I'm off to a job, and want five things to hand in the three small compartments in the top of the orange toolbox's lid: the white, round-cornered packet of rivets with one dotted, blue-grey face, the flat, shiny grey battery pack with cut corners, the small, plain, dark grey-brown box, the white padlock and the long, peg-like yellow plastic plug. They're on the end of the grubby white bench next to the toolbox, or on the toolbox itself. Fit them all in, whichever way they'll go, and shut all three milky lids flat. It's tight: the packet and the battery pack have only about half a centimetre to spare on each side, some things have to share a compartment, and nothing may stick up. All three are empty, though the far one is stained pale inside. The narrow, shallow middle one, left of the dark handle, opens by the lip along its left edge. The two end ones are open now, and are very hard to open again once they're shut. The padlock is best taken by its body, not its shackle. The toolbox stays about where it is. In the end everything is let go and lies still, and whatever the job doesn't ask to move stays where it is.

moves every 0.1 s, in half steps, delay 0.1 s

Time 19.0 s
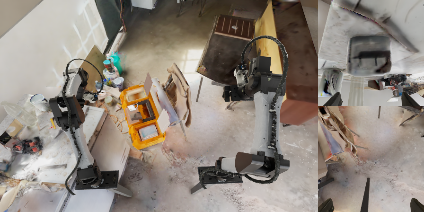C558 R581654356499590544600500502093 L368706379448582478539500408073

L497500506
L500502506
L501504504
L501504504
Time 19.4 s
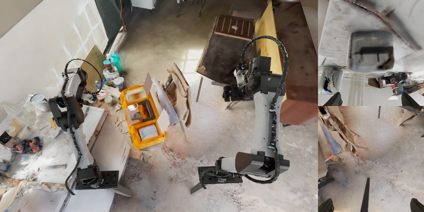C558 R581654356499590544600500502093 L367706379447582478539501408073

L503504503
L503502500
L503502500
hold
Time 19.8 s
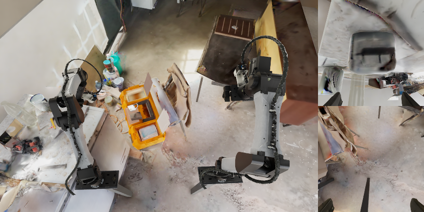C558 R581654356499590544600500502093 L367706380447582478539501408073

hold
L501524504503502500514
L498548510506502500514
L498570504503502500508
L500576500
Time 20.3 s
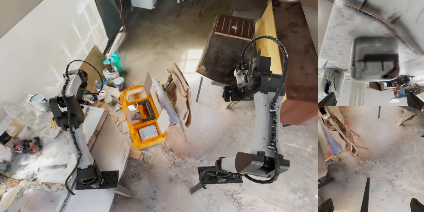C558 R581654356499590544600500502093 L367710380446582479539502408087

L500568497500500500500
L500562494497500500500
L500540497
L502524496
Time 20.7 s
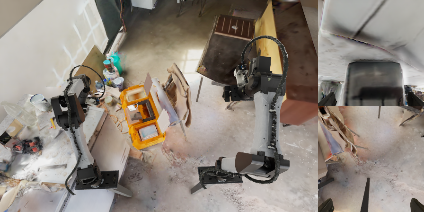C558 R581654356499590544600500502093 L367720380446582479539502408087

L500512494
L500508492
L502508490
L503508489
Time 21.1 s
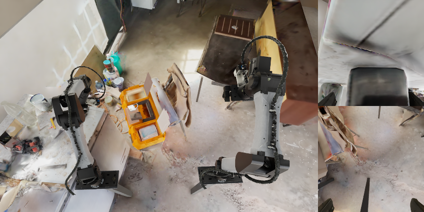C558 R581654356499590544600500502093 L367721381446582480539503408087

L502506490
L500502494
hold
hold
